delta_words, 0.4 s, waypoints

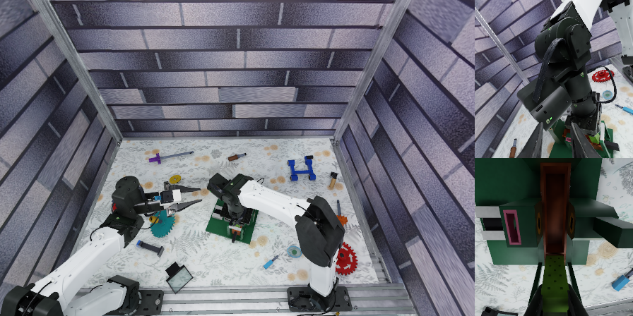R 1 795 353, 1 100 6, 96 1 -29, 23. L -122 609 349, 98 4 21, 16 45 -88, 31. Camera 903, 0 78 63, 100 0 0

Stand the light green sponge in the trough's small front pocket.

R down 3 tipnear 1 close 23 L right 0 tipaway 0 close 1
